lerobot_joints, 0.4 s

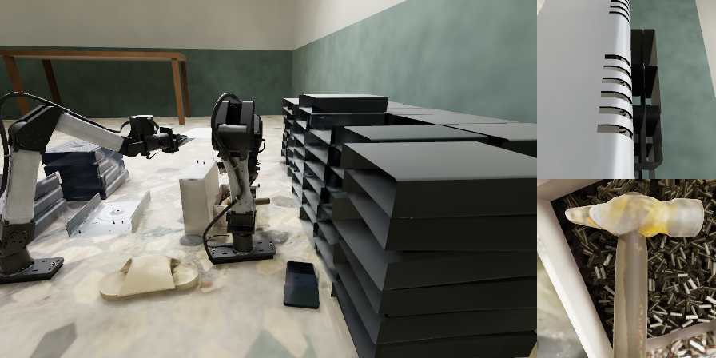R joints -14 73 56 -72 -11 -76, 203 -327 131, 9 18 -98, 89 -46 -1, 37. L joints -46 110 78 30 -7 -90, 428 -100 290, 78 -62 -3, 3 -2 100, 3. Camera -682 -289 514, 92 -14 -36, -15 -99 0
{"right_j1.pos": -14.1, "right_j2.pos": 72.8, "right_j3.pos": 56.3, "right_j4.pos": -71.6, "right_j5.pos": -11.1, "right_j6.pos": -75.8, "right_grip.pos": 41, "left_j1.pos": -45.6, "left_j2.pos": 110.0, "left_j3.pos": 77.8, "left_j4.pos": 30.2, "left_j5.pos": -7.1, "left_j6.pos": -90.4, "left_grip.pos": 3}

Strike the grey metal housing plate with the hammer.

{"right_j1.pos": -13.3, "right_j2.pos": 73.7, "right_j3.pos": 53.4, "right_j4.pos": -67.9, "right_j5.pos": -10.9, "right_j6.pos": -74.6, "right_grip.pos": 39, "left_j1.pos": -45.6, "left_j2.pos": 110.0, "left_j3.pos": 77.8, "left_j4.pos": 30.2, "left_j5.pos": -7.1, "left_j6.pos": -90.4, "left_grip.pos": 0}
